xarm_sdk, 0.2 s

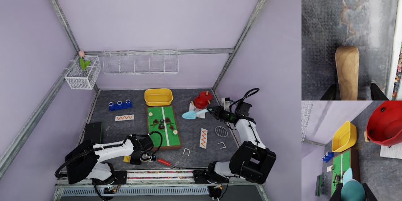R 355 -332 202, 70 57 -43, -1 -60 -80, 23. L 99 142 18, -1 2 -100, -99 14 1, 47. Camera -118 54 877, 64 0 -77, -1 -100 -1
right.set_servo_cartesian([354.8, -332.5, 201.6, -118.1, -24.6, -38.6])
right.set_gripper_position(209)
left.set_servo_cartesian([99.0, 141.7, 17.9, 179.1, 0.8, -97.9])
left.set_gripper_position(424)

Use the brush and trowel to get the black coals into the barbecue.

right.set_servo_cartesian([355.0, -332.6, 201.6, -118.1, -24.7, -38.6])
right.set_gripper_position(0)
left.set_servo_cartesian([101.9, 137.7, 11.5, 179.6, -0.1, -98.3])
left.set_gripper_position(435)
